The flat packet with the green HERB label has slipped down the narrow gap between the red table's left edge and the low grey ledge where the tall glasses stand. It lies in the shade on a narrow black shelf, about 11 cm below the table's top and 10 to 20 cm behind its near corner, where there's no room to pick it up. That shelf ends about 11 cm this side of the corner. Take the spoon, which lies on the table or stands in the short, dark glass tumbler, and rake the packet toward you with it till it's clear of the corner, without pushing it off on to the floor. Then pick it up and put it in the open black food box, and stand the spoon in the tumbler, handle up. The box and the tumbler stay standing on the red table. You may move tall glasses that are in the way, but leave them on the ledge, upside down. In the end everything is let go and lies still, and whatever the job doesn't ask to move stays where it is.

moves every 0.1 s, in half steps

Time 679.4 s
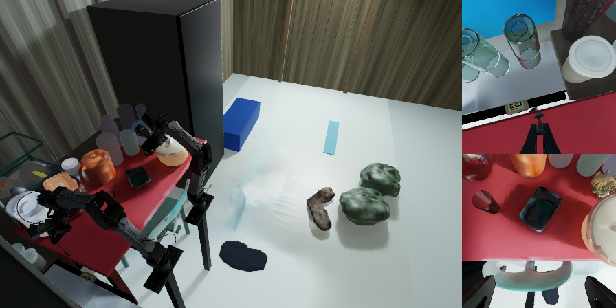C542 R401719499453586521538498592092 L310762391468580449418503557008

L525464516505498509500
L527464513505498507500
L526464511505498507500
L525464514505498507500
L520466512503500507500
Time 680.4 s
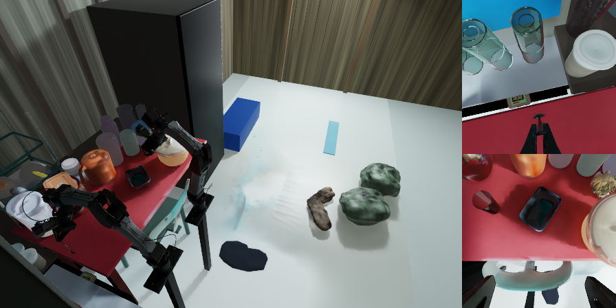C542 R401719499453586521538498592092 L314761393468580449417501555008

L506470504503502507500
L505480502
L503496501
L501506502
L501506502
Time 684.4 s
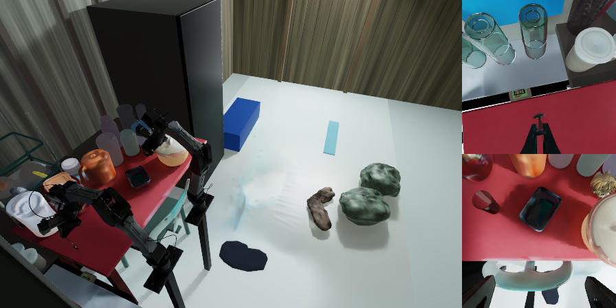C542 R401719499453586521538498592092 L318759396466580450416498554008

L466524440484500508493
L465532426481500505493
L480552441483502500493
L491568465489502498493
L499556481492502495493
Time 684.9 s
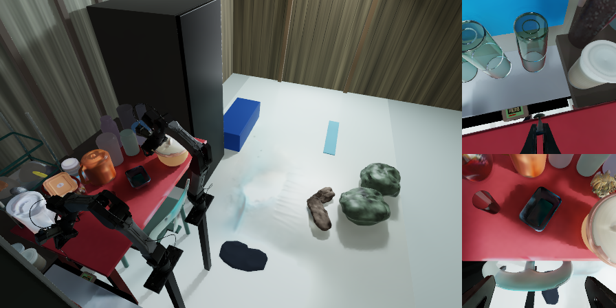C542 R401719499453586521538498592092 L313767388462575446416496554007

L499560487493502494493
L495574491494502496493
L500572489493502494493
L503578490492502490493
L500582489492500490493
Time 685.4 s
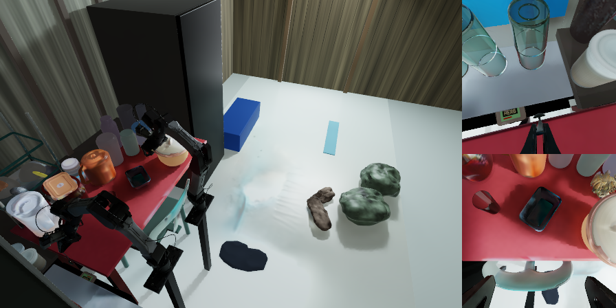C542 R401719499453586521538498592092 L313776387459574446416493554007

L502586489494500490493
L504578488493500488493
L505568490494500490493
L501560491495500491493
L502558489495500491493
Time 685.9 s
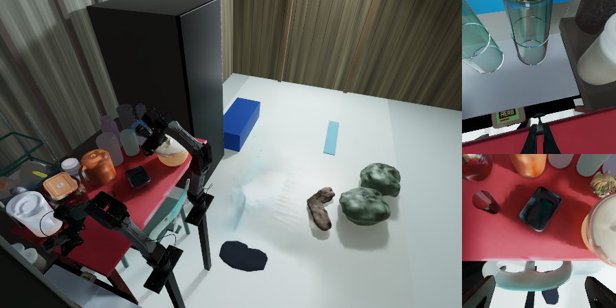C542 R401719499453586521538498592092 L313784387460574445416494554007

L504558488495500491493
L504554488494500490493
L505552490494500490493
L503552490495500491493
L502552489495500491493
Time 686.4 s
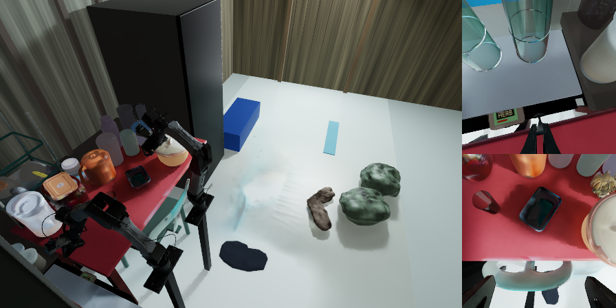C542 R401719499453586521538498592092 L313787387460574445416494554007

L504548488495500491493
L506542487495500491493
L504538488495500491493
L504536488495500491493
L503536490495500491493
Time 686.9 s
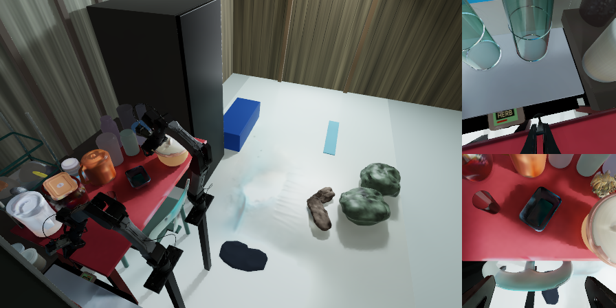C542 R401719499453586521538498592092 L313789387460574445416495554007

L503536490495500491493
L503530492495500493493
L500514494
L500504496
L500504496
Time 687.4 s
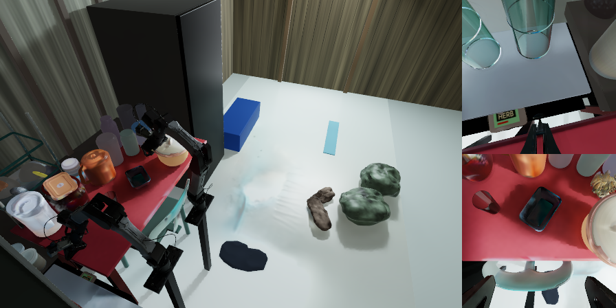C542 R401719499453586521538498592092 L313792387462574444416498555007

L501504497
L501504497
L501504497
L501504497
L501504497
L501504497
L502504499
L502504499
L503504501
L512504498
L523504493
L540504487
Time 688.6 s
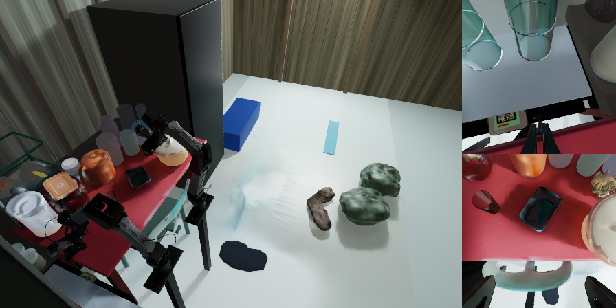C542 R401719499453586521538498592092 L314792386461572443416497554007

L554504484502502495493
L561504481502502493493
L564504482503502490493
L563504484503502492493
L563504484503504492493
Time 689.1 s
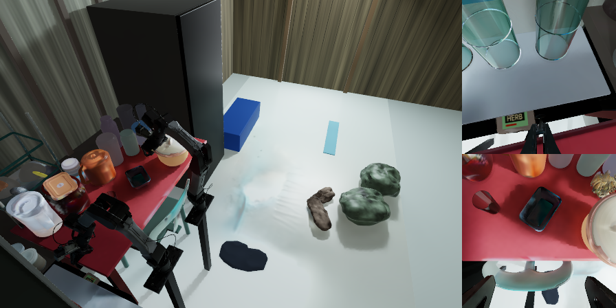C542 R401719499453586521538498592092 L323793381461571442415497553007

L563504484505504492493
L563504484505504492493
L561504487505504492493
L561504487506504493493
L560504488506504493493
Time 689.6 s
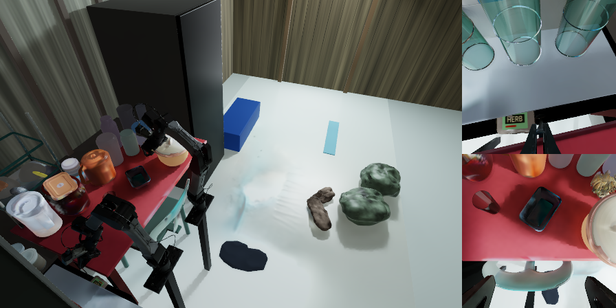C542 R401719499453586521538498592092 L334793377461571441415498553008

L561504487506504493493
L560504490506504493493
L560504490506504493493
L560504488506504493493
L560504488504504494493
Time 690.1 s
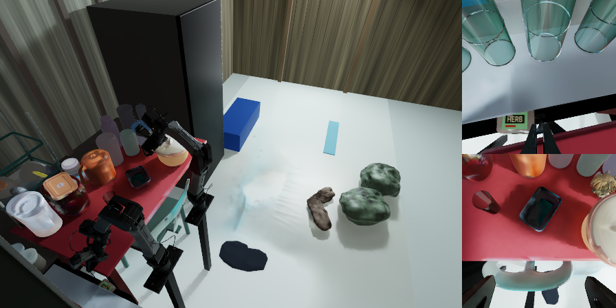C542 R401719499453586521538498592092 L345793373462571441415499553008

L560506488504504494493
L558504488504504494493
L557504487506504493493
L557504487507504495493
L540504493507506495493
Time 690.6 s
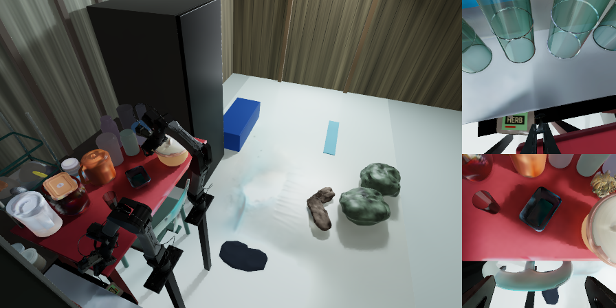C542 R401719499453586521538498592092 L355793369463571441415499553008

L537504496507506495493
L535504495507506495493
L536504495505506496493
L528504500504506494493
L524504501504504494493
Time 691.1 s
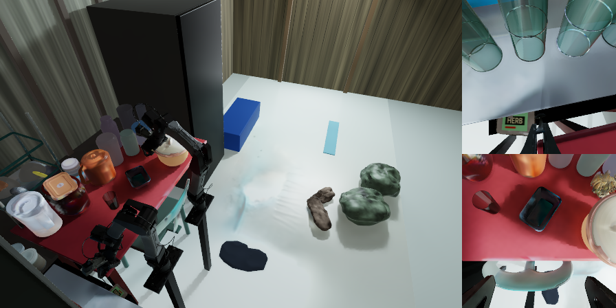C542 R401719499453586521538498592092 L359793367462572441415499553008

L523504500505504496493
L527504498505504496493
L527504498505504496493
L525504499505504496493
L523504500505504496493
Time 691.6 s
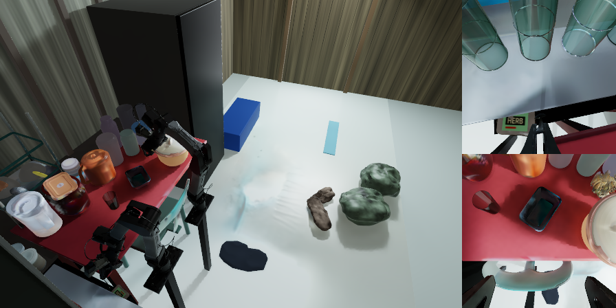C542 R401719499453586521538498592092 L363793365462572441415498553007

L519504504504506494493
L515504505504506494493
L513502506505504496493
L513504506505504496493
L511504506505504496493
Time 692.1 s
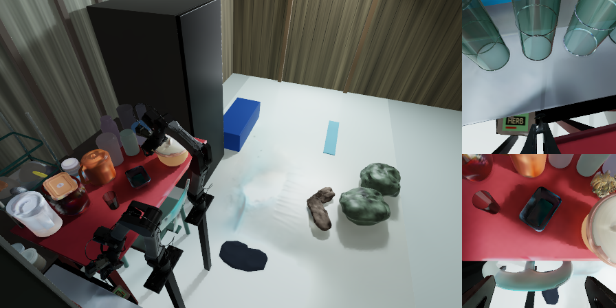C542 R401719499453586521538498592092 L363793365462572442415499553007

L511502506505504496493
L508502505505504496493
L505502507
L502502506
L500502504
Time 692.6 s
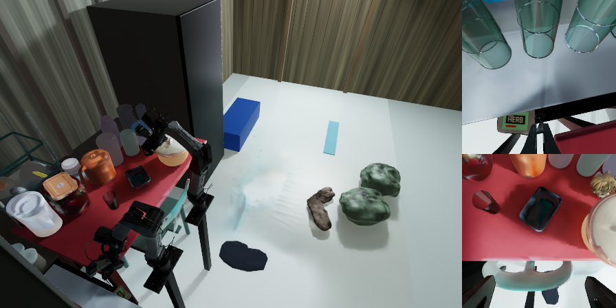C542 R401719499453586521538498592092 L365793365463573443416500554007

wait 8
L486500508
L475496512
L462492517
L451488519
L445472523
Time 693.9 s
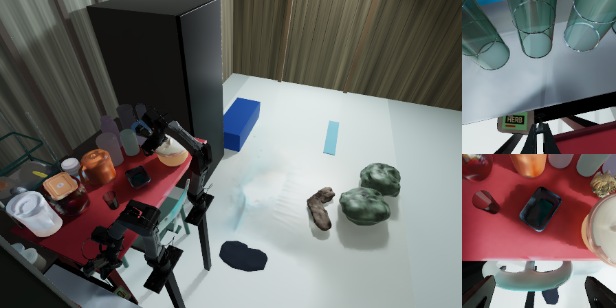C542 R401719499453586521538498592092 L363793366466574442416504555007

L439456526504500509493
L435434525502498512493
L430414518498496516493
L430394514495496519493
L435382510493496520493
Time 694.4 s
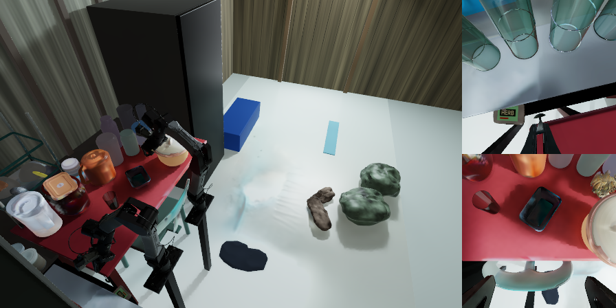C542 R401719499453586521538498592092 L356784370470579447418506556007

L439372509493496522493
L439364509492496524493
L441358520493498526493
L444358532493500526493
L448380554496504527493
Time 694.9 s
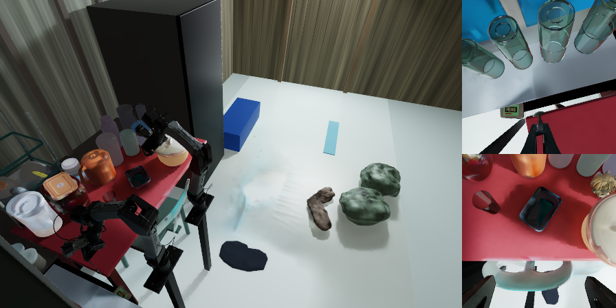C542 R401719499453586521538498592092 L351764375468579447419507558007

L453408572497508527493
L462432579495510521493
L468450551494504517493
L468448551495504519493
L467444558495506519493
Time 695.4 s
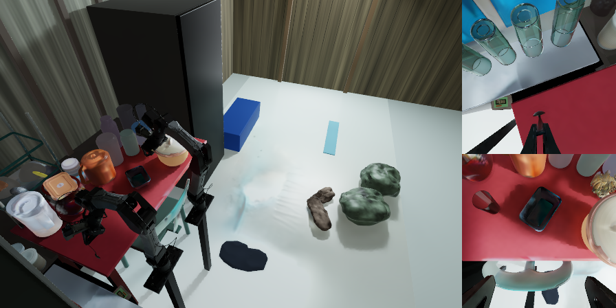C542 R401719499453586521538498592092 L348757389462579452425505567007

L465440576495510521493
L465448554495506521493
L470448555495504521493
L468444562495506519493
L466440579497510520493
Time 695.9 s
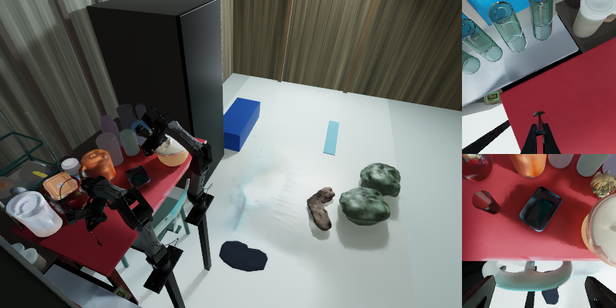C542 R401719499453586521538498592092 L347753403458580457433505574007

L466446556498506522493
L468448555498506522493
L469446563497508520493
L470442582497512520493
L472450560497508520493
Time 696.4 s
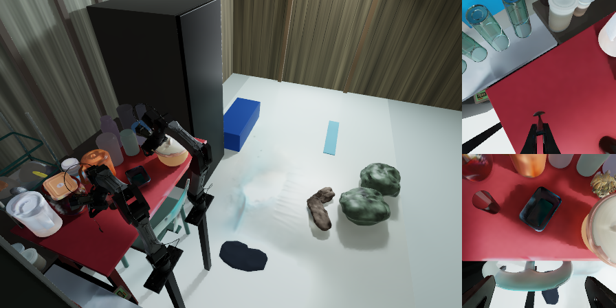C542 R401719499453586521538498592092 L345748418453580462440503580007

L471450558499508520493
L471446565499508520493
L470444582499512520493
L472454562499508520493
L472454562499508520493
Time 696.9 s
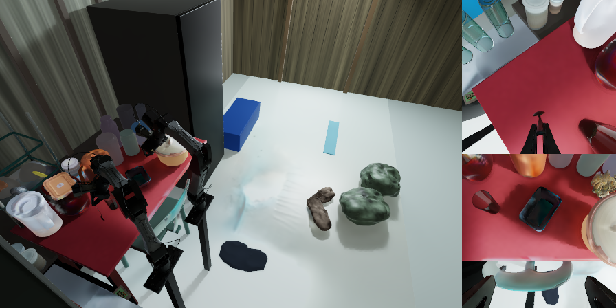C542 R401719499453586521538498592092 L343744430449580467447502585007

L473448568498510518493
L471444586501514519493
L475456563500510517493
L477460562498518518493
L477460569498528518493
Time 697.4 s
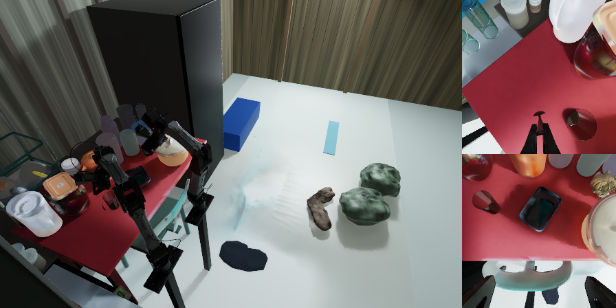C542 R401719499453586521538498592092 L342739444446580473457501590007

L478460566496528519493
L479466568496534519493
L479470568497540520493
L480472565496546519493
L492478550491546516493
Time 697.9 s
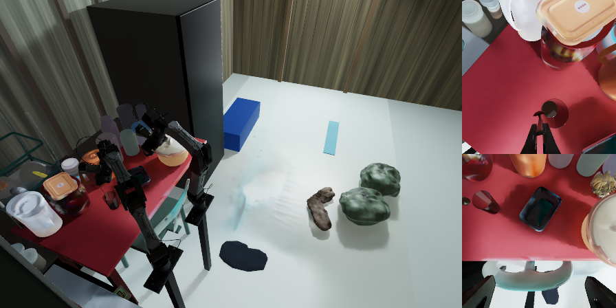C542 R401719499453586521538498592092 L339740459439578491481497598007

L496470529491534516493
L499456520496530517493
L497446520499526520493
L496448519501522519493
L496452517500520517493
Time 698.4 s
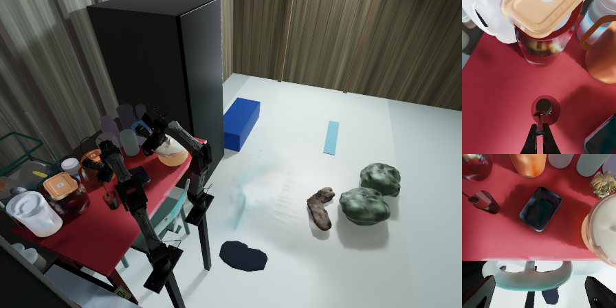C542 R401719499453586521538498592092 L339741465438578502502499600007

L495454510500514517493
L495452510503512518493
L495448510503512518493
L496446512503512518493
L495448508505508518493
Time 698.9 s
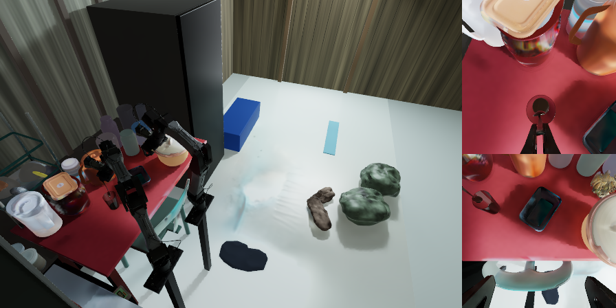C542 R401719499453586521538498592092 L339742468438578508513500599007

L495448504505504519493
L496448500505500518493
L494446496505498518493
L494446496505496518493
L492446497505496519493
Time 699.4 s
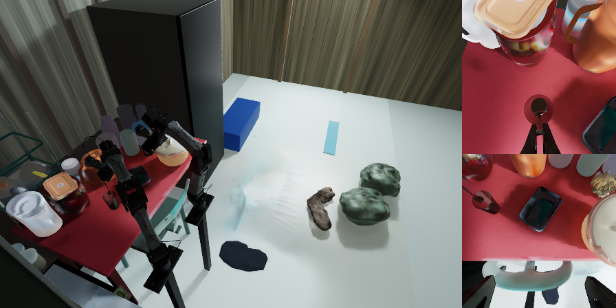C542 R401719499453586521538498592092 L340741469438578510516500599007

L492448495505494518493
L491460493503494514493
L492476495502494510493
L493488498500496506493
L496492501
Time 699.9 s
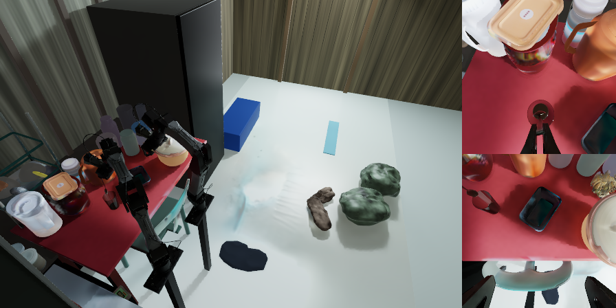C542 R401719499453586521538498592092 L339736468433574509514500599007

L497494503
L499498503
L499500503
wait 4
L501526502501500497493
L501548502500500496493
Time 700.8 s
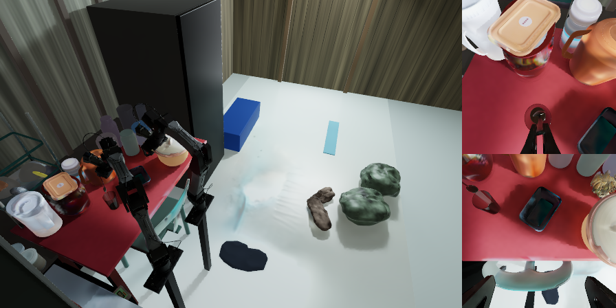C542 R401719499453586521538498592092 L338735469431571511514498599007

L507582495496500491493
L510602492493500488493
L513604491493502492493
L517590489495502498493
L518564486495502498493
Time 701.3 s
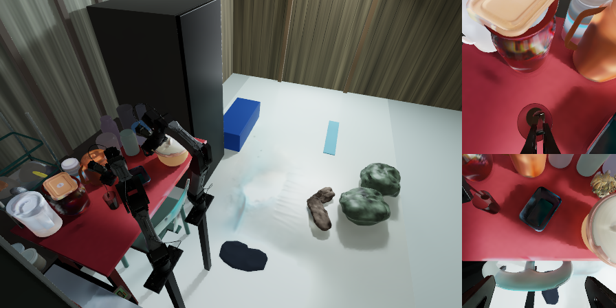C542 R401719499453586521538498592092 L338751470431572512514497599007

L520550486494500502493
L516544485497500508493
L517546483494500507493
L514544482491500504493
L512538482491498504493
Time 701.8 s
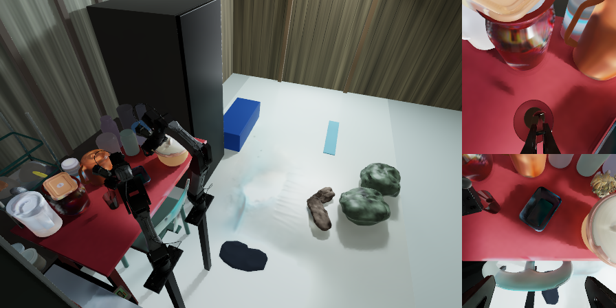C542 R401719499453586521538498592092 L339757470428568513514496599007

L512534482493498505493
L512534482493500505493
L512534482493500505493
L512534482493500503493
L512532482490500502493
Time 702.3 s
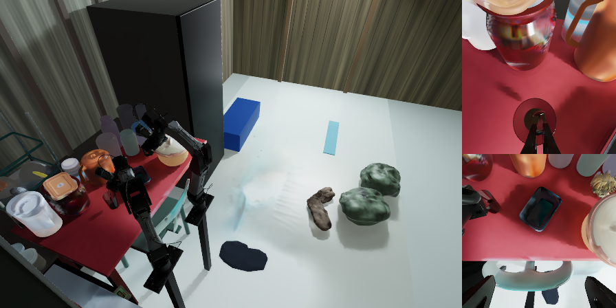C542 R401719499453586521538498592092 L340760470424564513513495599007

L511526483492500501493
L509522484491500499493
L509520484491502499493
L509518484491502499493
L509520484490502497493
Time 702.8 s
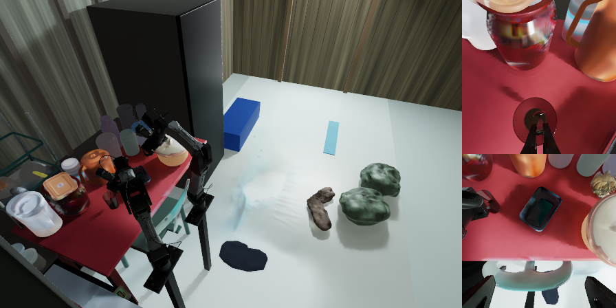C542 R401719499453586521538498592092 L341761470424563513513496599007

L509520484490502497493
L506516489493502498493
L505512492
L502504495
hold
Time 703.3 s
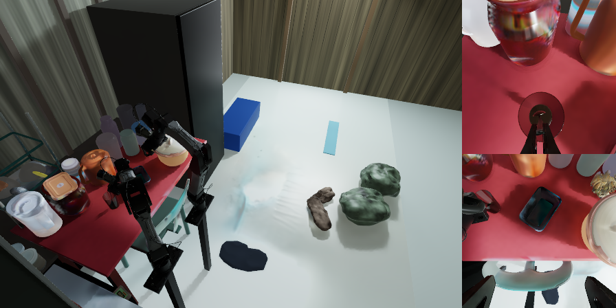C542 R401719499453586521538498592092 L342763468424564511514499599007

hold
hold
hold
hold
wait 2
L498502501500498500525
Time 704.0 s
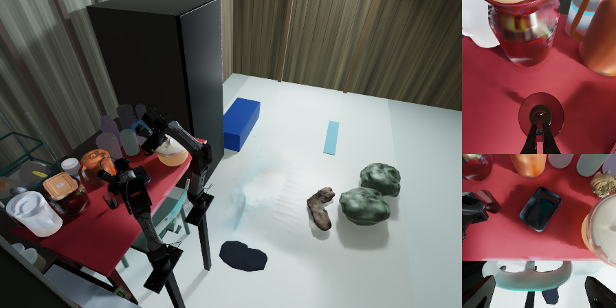C542 R401719499453586521538498592092 L342763468424564511514499599011

L500502500500498500525
L498502501500498500517
L501502502
hold
hold
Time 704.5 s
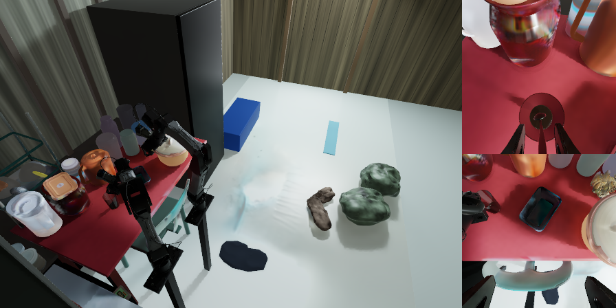C542 R401719499453586521538498592092 L342762468424564511514500599031

L504474500
L506444500
L521418481506494498500
L531400464512488498500
L537426445514482497500
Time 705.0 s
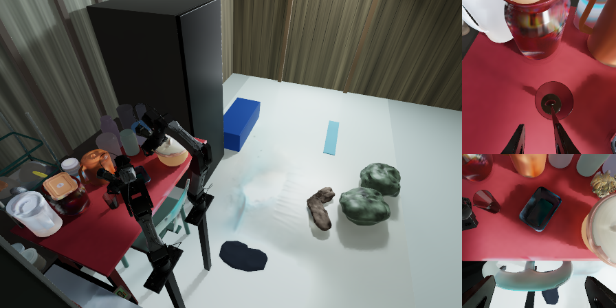C542 R401719499453586521538498592092 L347755461427569505511504599031

L534456444516480498500
L538492436511478496500
L533516447503484492500
L532524445503482490540
L538524436503482490540
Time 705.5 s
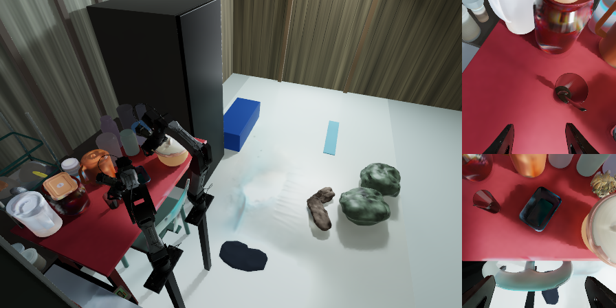C542 R401719499453586521538498592092 L354753450429571501500499600062

L544522425504480488538
L532512445505484492521
L533516447505482492509
L538524438502482489500
L546530424501480487500
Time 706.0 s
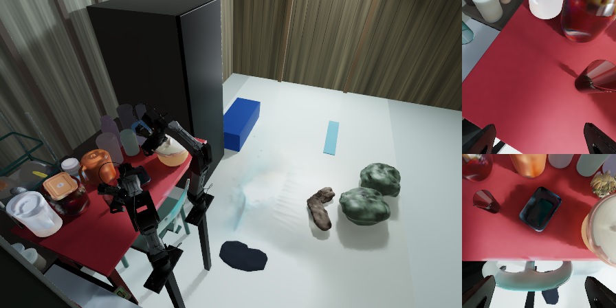C542 R401719499453586521538498592092 L362755436434575493489499599091

L533520447505484490500
L533520447506482489500
L538526438504482488500
L546530424502480484500
L535522446504482488500
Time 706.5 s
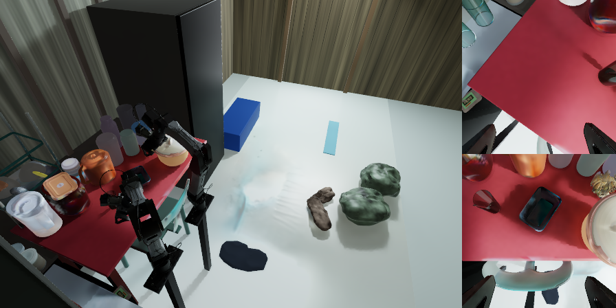C542 R401719499453586521538498592092 L370758424439578488479498598091

L533524447506482487500
L538532436503480486500
L545534423502478484500
L532526445504482488500
L529532446505480490500
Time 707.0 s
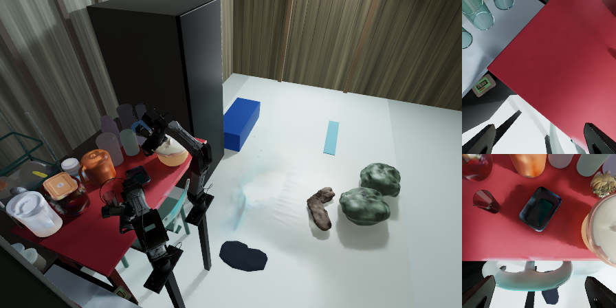C542 R401719499453586521538498592092 L377761413444581484469497595091

L529542437504476488500
L535548424503474486500
L533554425506472487500
L530560426506472489500
L525562432504474488500
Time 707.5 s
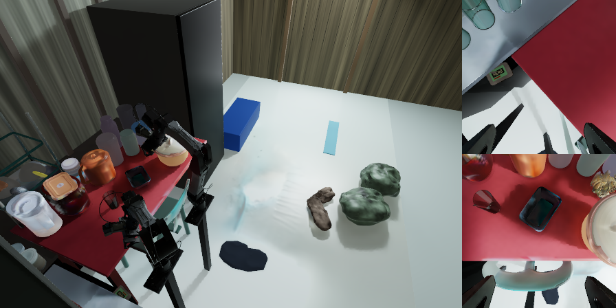C542 R401719499453586521538498592092 L383769398451584478453496588091

L518564442505474492500
L514570443506474493500
L513568446505476492500
L511568446505478492500
L510572449505480492500
